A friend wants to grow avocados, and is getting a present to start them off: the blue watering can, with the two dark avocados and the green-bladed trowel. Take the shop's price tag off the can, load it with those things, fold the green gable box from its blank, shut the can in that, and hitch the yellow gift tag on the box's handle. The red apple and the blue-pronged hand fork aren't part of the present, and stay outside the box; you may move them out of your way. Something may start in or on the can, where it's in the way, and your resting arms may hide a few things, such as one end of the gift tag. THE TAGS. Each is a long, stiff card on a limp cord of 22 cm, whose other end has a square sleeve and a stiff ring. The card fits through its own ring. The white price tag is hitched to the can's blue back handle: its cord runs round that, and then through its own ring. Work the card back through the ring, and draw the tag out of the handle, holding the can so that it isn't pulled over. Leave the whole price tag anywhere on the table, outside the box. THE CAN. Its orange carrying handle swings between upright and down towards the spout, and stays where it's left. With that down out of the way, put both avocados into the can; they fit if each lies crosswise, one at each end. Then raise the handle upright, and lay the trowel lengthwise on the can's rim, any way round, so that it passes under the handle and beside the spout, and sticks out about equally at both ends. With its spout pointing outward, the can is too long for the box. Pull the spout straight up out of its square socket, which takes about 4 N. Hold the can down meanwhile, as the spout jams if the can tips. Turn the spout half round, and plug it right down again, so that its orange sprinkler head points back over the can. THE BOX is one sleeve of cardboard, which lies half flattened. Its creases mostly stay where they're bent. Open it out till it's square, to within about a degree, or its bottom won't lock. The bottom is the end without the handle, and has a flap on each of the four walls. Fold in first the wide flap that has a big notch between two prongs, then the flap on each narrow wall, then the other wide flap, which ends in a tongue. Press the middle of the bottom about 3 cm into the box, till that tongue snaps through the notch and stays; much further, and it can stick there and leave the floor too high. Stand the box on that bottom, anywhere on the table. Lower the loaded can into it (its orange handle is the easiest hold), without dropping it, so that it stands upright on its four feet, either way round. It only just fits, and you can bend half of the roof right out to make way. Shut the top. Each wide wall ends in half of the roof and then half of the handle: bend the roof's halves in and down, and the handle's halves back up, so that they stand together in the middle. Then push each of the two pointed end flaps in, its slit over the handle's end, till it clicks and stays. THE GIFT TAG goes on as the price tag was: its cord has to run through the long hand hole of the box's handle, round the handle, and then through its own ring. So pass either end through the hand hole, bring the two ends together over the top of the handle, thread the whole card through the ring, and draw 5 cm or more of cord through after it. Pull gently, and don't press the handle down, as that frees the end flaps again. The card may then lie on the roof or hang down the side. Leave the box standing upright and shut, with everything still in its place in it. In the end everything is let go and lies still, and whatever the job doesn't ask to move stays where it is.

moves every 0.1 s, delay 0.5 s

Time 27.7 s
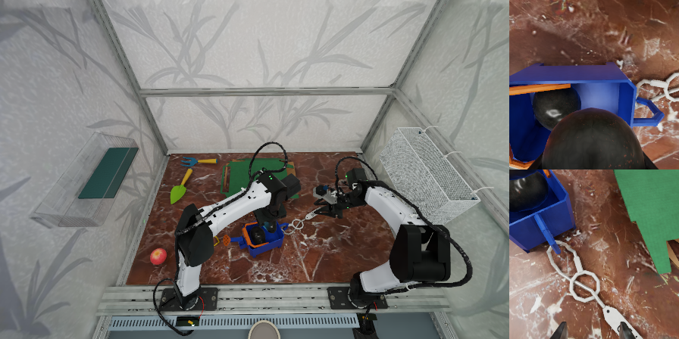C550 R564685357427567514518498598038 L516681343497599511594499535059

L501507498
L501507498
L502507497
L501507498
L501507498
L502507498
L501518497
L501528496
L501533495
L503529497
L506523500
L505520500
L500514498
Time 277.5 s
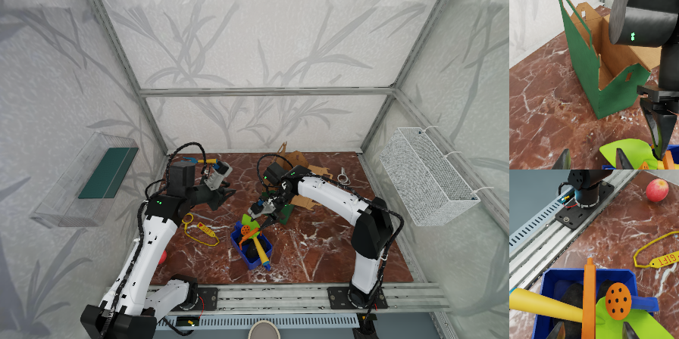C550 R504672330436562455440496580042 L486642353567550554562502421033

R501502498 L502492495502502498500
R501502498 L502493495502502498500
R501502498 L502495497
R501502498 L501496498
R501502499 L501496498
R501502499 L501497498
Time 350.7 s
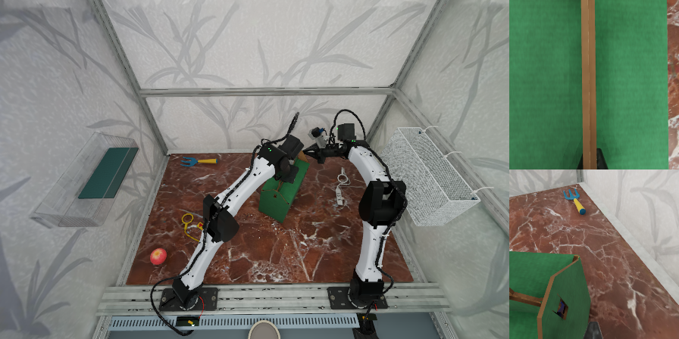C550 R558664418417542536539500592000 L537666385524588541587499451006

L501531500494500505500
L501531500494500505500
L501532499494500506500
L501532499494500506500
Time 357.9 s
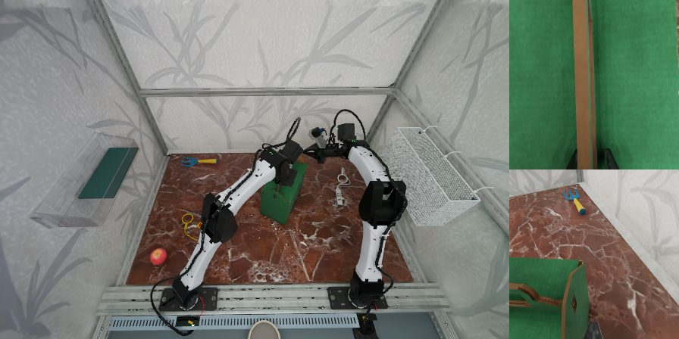C550 R558664418417542536539500592000 L536673386520589542588502453017

L504491503503500498500
L504491503503500498500
L504491503503500498500
L504491503503500498500
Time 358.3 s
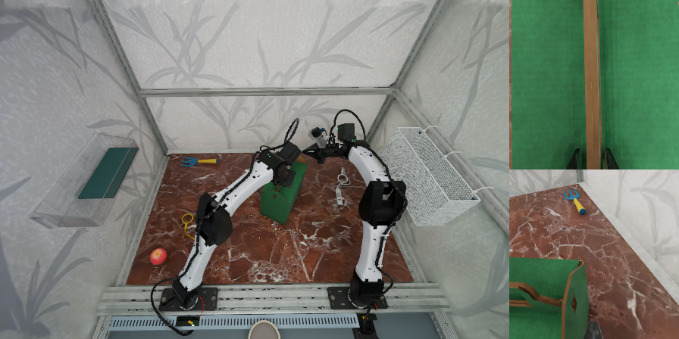C550 R558664418417542536539500592000 L535672385521587544589502454017

L504491503503500498500
L504491503503500498500
L504492502503500498500
L504492502502500497500
L504492502502501497500
L504493501
L503493500
L503493500
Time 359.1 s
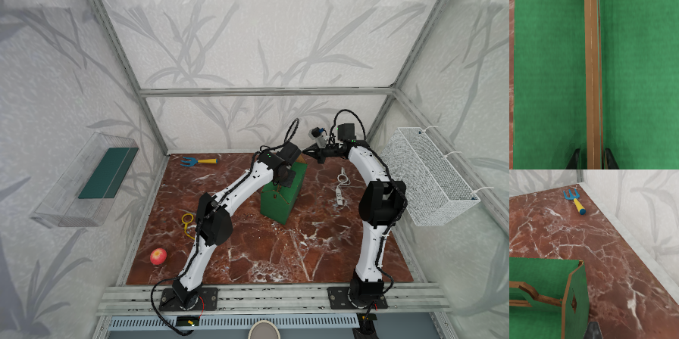C550 R558664418417542536540500592000 L535672386520587545589503454017

L503494500
L502494500
L502494499
L502494500
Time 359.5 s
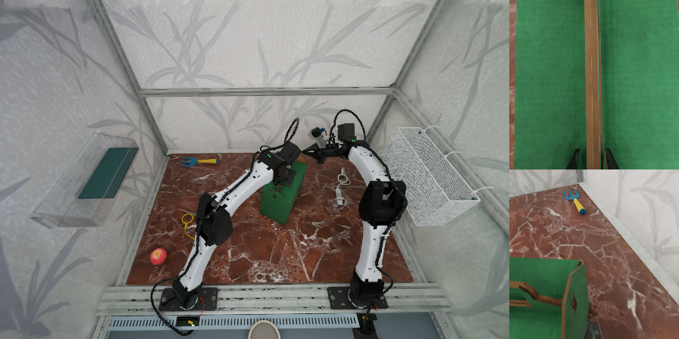C550 R558664418417542536540500592000 L535672386521586546589503454017

L502494500
L502494499
L502494499
L502494499
L502494499
L502494499
L502494499
L502494499
L502494499
L502495499
L502497499
L502499499
L502499499500501500492
L502499499500501500492
L501499499500500500489
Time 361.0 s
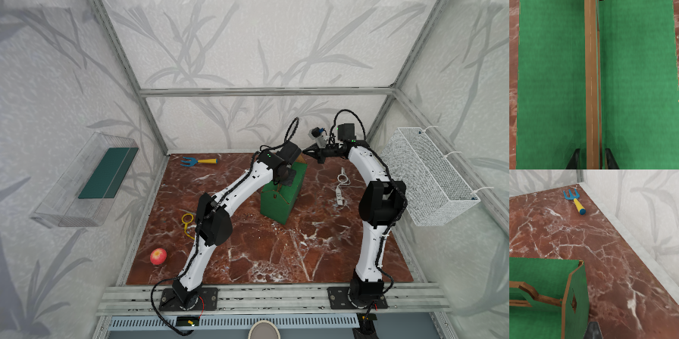C550 R558664418417542536540500592000 L536671386522586547589502454017

L501500500500500500492
L499500500500500500494
L499503501499500501495
L499504501
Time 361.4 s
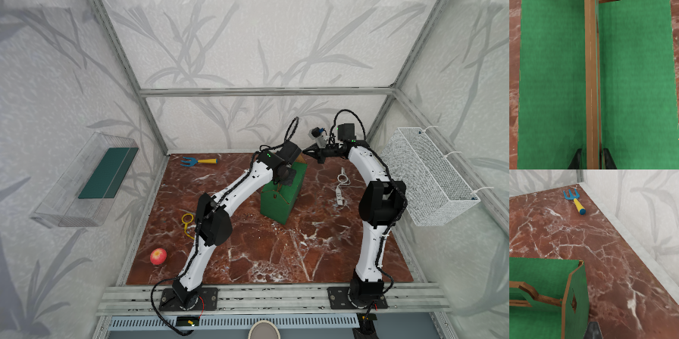C550 R558664418417542536540500592000 L536670386522585547589502454012

L499504501
L499504501
L499504501
L499504501
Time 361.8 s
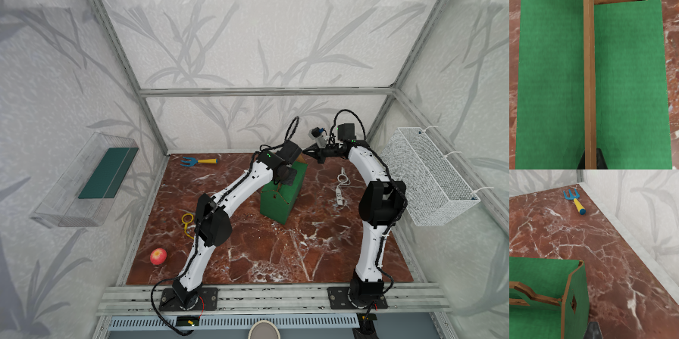C550 R558664418417542536540500592000 L536669386523585548589502454005

L499504501
L499505501
L499505500
L499505500
L499505501
L499505501
L499505500
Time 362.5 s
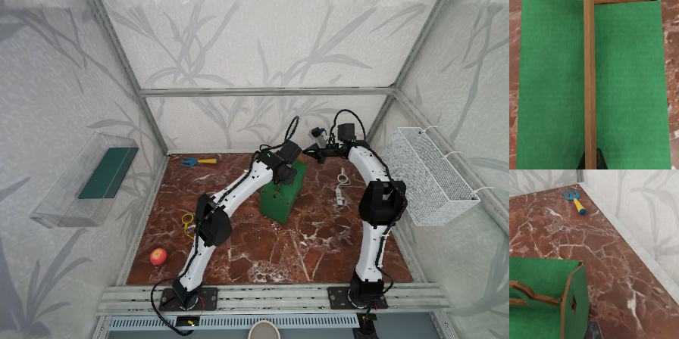C550 R558664418417542536540500592000 L536669386524585548589501454005

L500505500
L499506500
L499505501
L499503501
L499501500
L500499500
L500498501
L500497502
L500496503
L501495503
L502493504
L502492505
L502491506
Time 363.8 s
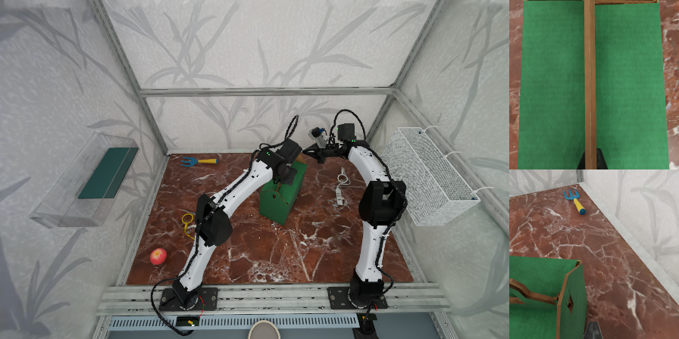C550 R558664418417542536540500592000 L536667385523586546589501454005

L502490506
L503489506503500498496
L503490507503500498496
L504491507503500498496
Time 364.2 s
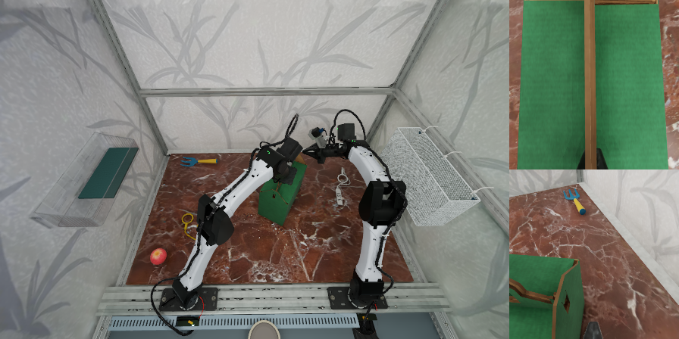C550 R558664418417542536540500592000 L535666385522587545588502453005

L505492508504500498496
L505493508504500497496
L505493508504500497496
L505494508504500497496
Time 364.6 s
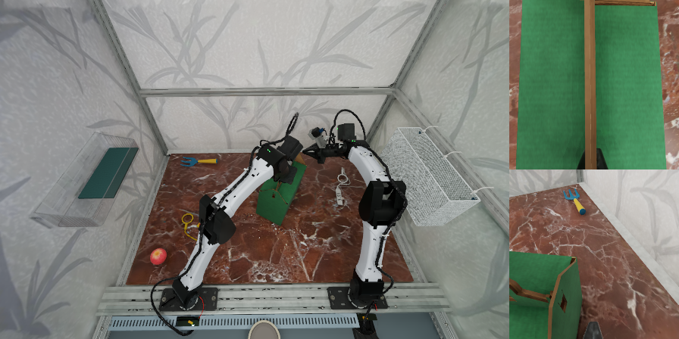C550 R558664418417542536540500592000 L535665384521588544588502453005

L505494508504500497496
L505494508504500497496
L505494508504500497496
L506494508504500497496
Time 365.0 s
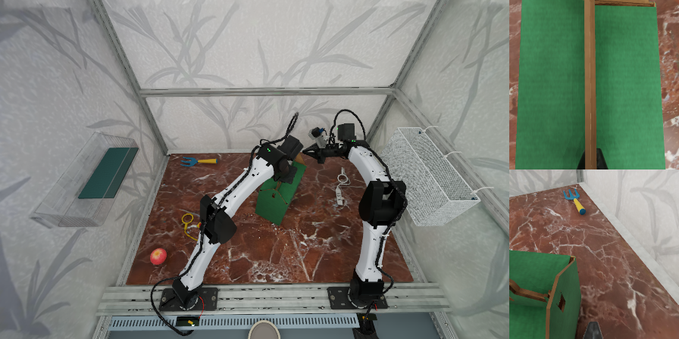C550 R558664418417542536540500592000 L535665384521588543588502453005

L506494508504500497496
L506494507504500497496
L506493508504500497496
L505494508504500497496
L505494508504500497496
L504495507504500497496
L503496506504500497496
L501497506504500497496
L498496503504500498496
L496494501503500498496
L495494500
L494495500
L493495500
L493496499
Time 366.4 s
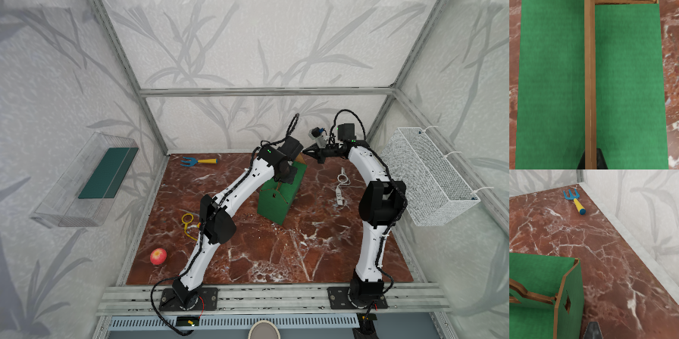C550 R558664418417542536540500592000 L536666385521587544588502453005

L493496499
L493497498
L492497498
L492498497
